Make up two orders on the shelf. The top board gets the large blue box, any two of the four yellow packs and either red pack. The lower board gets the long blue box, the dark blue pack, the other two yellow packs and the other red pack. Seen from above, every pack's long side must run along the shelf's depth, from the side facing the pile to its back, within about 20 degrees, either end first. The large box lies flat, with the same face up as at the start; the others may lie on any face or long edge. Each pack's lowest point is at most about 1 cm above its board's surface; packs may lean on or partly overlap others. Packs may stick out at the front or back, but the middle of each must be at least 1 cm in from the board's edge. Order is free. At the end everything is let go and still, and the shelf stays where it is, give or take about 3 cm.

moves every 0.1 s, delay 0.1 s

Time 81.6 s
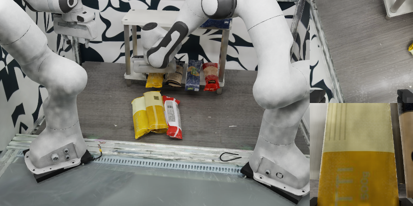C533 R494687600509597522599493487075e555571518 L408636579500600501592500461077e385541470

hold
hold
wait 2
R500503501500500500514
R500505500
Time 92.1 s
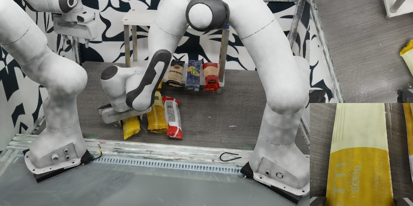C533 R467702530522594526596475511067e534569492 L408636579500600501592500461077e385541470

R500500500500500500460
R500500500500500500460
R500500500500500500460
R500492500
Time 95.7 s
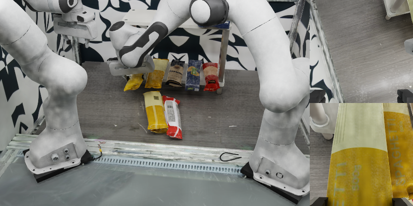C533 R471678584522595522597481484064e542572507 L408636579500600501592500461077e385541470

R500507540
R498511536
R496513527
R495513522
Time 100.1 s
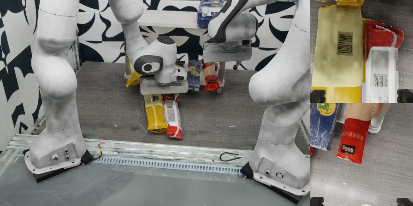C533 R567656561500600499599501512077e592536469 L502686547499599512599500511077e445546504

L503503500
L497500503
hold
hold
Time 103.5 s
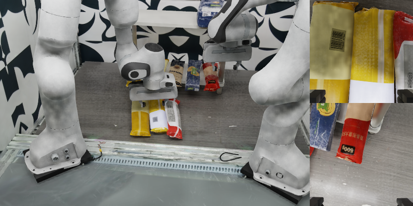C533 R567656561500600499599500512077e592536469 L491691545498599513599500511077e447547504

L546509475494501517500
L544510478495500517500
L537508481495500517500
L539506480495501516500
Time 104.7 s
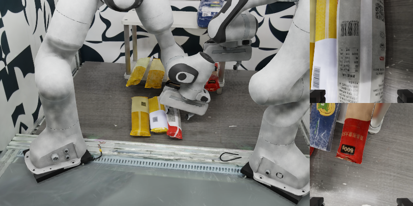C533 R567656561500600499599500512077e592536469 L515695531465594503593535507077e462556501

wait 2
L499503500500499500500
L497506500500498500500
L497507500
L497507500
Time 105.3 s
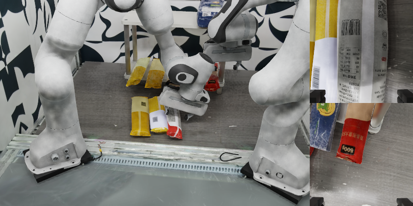C533 R567656561500600499599500512077e592536469 L514696531464593502593536508077e462557501

L497506500
L497506500
L498507501
L498507500
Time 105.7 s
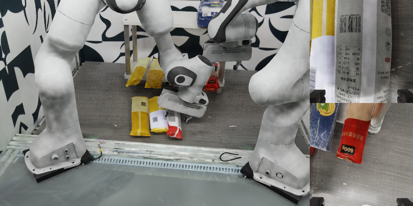C533 R567656561500600499599500512077e592536469 L513699531464593502593536508077e463558502

L498506500
L498506500
L497505501
L497506501
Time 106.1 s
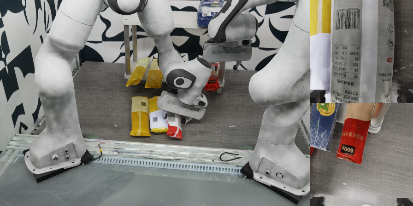C533 R567656561500600499599500512077e592536469 L512701531464593501593536508077e464559502

L497506500
L497507500
L500500500
hold
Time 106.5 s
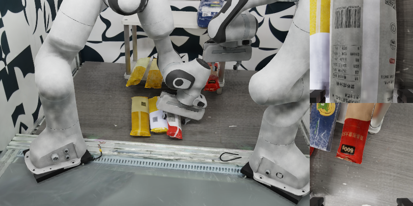C533 R567656561500600499599500512077e592536469 L512702531465593501593535508077e465559502

hold
hold
hold
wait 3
L500501500500500500460
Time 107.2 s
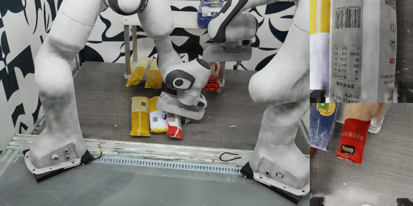C533 R567656561500600499599500512077e592536469 L512702531464593502593535508077e465559502

L500501500500500500460
L500501500500500500460
L500501500500500500460
L500500500500500500460
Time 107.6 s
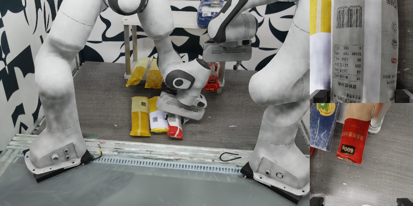C533 R567656561500600499599500512077e592536469 L512702531464593502593535508065e465559502

L500500500500500500460
L495497496
L490493491
L481486484
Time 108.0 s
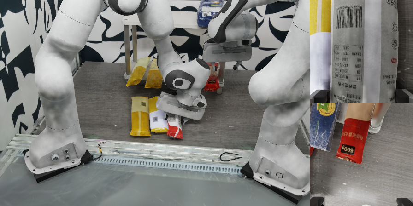C533 R567656561500600499599500512077e592536469 L511702530464593502593535508064e464558502

L478479482
L478465486500503499490
L481456490500506499490
L487451496500507499490
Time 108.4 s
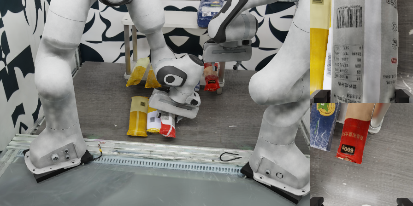C533 R567656561500600499599500512077e592536469 L503692524465594503594535505064e455550498

L491453499500506499490
L495467500500505500490
L495477500500503500490
L497490499
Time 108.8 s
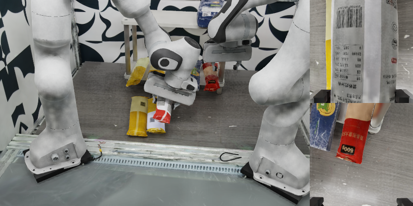C533 R567656561500600499599500512077e592536469 L500676523467594506594533497064e440542493

L498495499
L499497500
L500497500
L500497500
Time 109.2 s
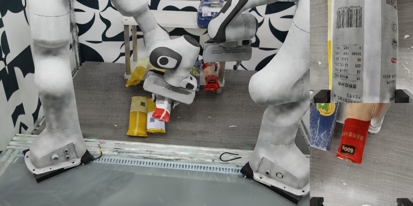C533 R567656561500600499599500512077e592536469 L500675523467594506594533496064e439541492

L500497500
L500497500
L500498500
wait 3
L498490502
L496480503
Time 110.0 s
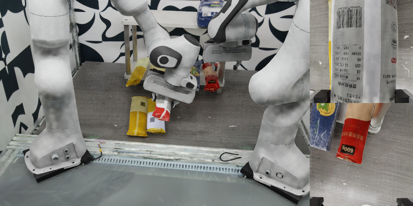C533 R567656561500600499599500512077e592536469 L500674523467594506594533496064e437540492

L493462506500501500490
L491454508
L489445509500501500490
L489441510500502500490
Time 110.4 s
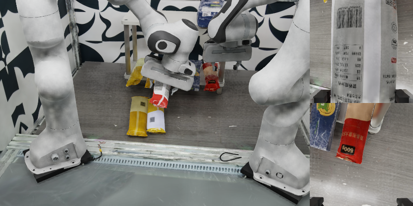C533 R567656561500600499599500512077e592536469 L497658526467594506594533495064e425537489

L489437511
L489437511500501500490
L489439512500502500490
L489440512
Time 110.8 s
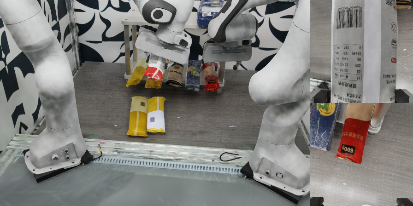C533 R567656561500600499599500512077e592536469 L492632530468594507594533493064e408536483

L488441518501502500490
L487443524
L485455538500502500490
L484465548
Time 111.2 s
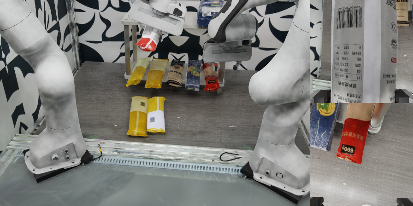C533 R567656561500600499599500512077e592536469 L487607538468595509594532491064e399536480

L484483558500502500490
L485493561
L487503563
L487506564500502500490
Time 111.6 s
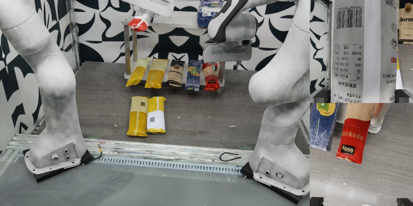C533 R567656561500600499599500512077e592536469 L479600562469595509594532489064e402536484

L487506563
L487505562501502500490
L487504562
L487505562501502500490
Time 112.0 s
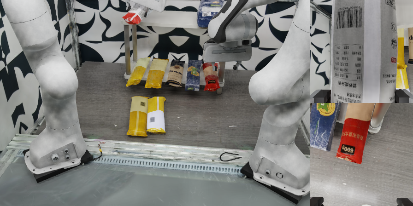C533 R567656561500600499599500512077e592536469 L472603588469595509594532487064e412536492

L488505557
L490505553500502499490
L493508543
L495512537
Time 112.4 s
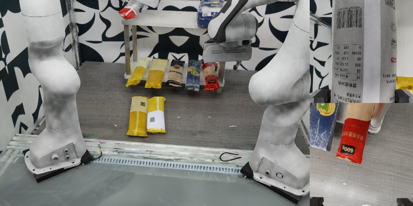C533 R567656561500600499599500512077e592536469 L466605610469595510594532485064e422539501

L498517526
L500518519
L501515511
L501511507
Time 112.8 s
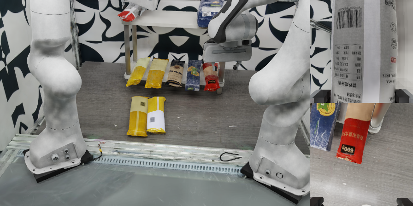C533 R567656561500600499599500512077e592536469 L465612619469595510593532484064e429542508

L501505504
L501502502
L501500502
L500500502
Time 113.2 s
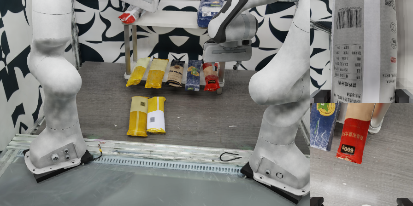C533 R567656561500600499599500512077e592536469 L465614620469595510593532484064e430542509

L500500502
L500500502
hold
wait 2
L501502501500500500514
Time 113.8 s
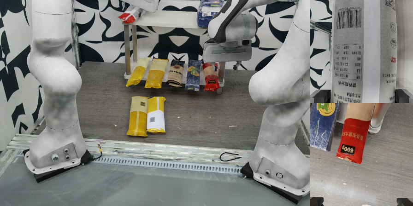C533 R567656561500600499599500512077e592536469 L465614621470595510594532484064e430542509

L502502500500500500514
L502502500500500500514
L501501499
L503493498
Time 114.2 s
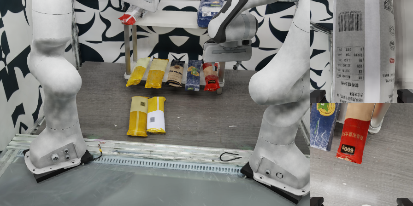C533 R567656561500600499599500512077e592536469 L466614621470595511594532484077e430542509

L506484496
L512476482500500499500
L516476470500499498500
L517490452500498498500
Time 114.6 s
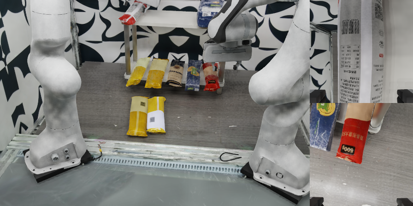C533 R567656561500600499599500512077e592536469 L469606617471595511594530484077e428541506

L516504442500498497500
L516520439501498496500
L516524443502498495500
L517535451502497496500
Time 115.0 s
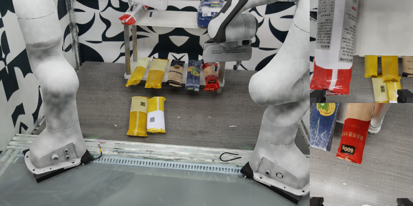C533 R567656561500600499599500512077e592536469 L477608594477597511596525487077e417537495

L519543456502497496500
L518552464502498496500
L517554469502498495500
L516555473501498495500
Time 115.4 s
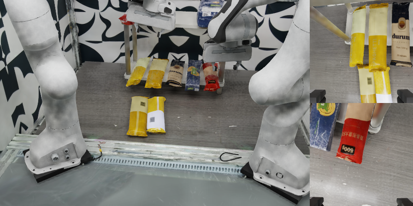C533 R567656561500600499599500512077e592536469 L485626577482598513598519491077e414536491

L517557475501498496500
L518558476501497496500
L518558476501497496500
L518557476501498495500
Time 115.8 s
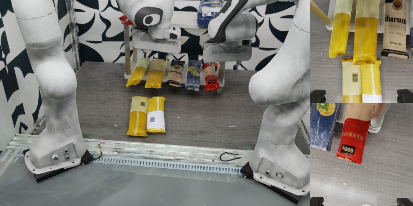C533 R567656561500600499599500512077e592536469 L493649567488598514599512495077e421537494

L518557476501498495500
L517557475501498496500
L517557476501498496500
L515551479502498496500
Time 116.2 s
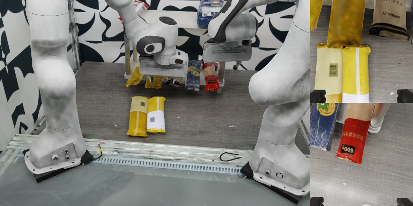C533 R567656561500600499599500512077e592536469 L500672557495599515600506498077e436542500

L513546481501498497500
L509534485501498498500
L508527490
L505520493501499499500
